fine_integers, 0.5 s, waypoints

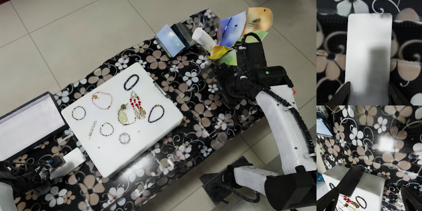R 295 -337 185, 41 4 -91, -91 -7 -41, 94. L 393 313 16, 7 -45 -89, -99 -11 -3, 56. Camera 162 6 837, 28 -19 -94, -55 -83 1
29476,-33707,18516,-20531,19042,-3968,9384,39312,31269,1557,20766,-18784,5277,5552

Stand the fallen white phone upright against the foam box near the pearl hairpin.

29474,-33704,18515,-20532,19036,-3963,9354,37464,38252,2275,21933,-17360,5525,1502
